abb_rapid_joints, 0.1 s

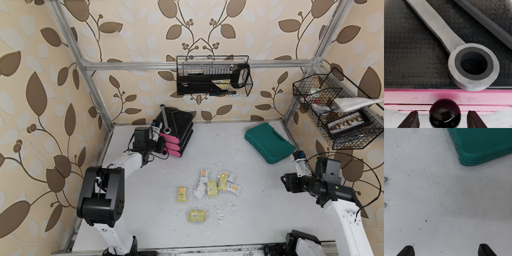R joints -19 47 42 -48 -15 -19, 235 -339 180, 64 5 -76, 8 -100 0, 55. L joints -6 99 60 5 13 9, 482 214 157, 78 -32 -54, -38 -93 -1, 43. Camera -127 76 870, 69 -2 -72, -4 -100 0
T_ROB_R: MoveAbsJ [-18.8,46.5,42.1,-47.6,-14.7,-18.6], vmax, fine, tool0;
T_ROB_R: g_MoveTo 55.1;
T_ROB_L: MoveAbsJ [-6.0,99.3,60.2,5.4,13.2,8.8], vmax, fine, tool0;
T_ROB_L: g_MoveTo 42.5;

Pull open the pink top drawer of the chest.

T_ROB_R: g_MoveTo 55.4;
T_ROB_L: MoveAbsJ [-6.4,101.3,62.0,5.1,12.9,8.0], vmax, fine, tool0;
T_ROB_L: g_MoveTo 37.0;
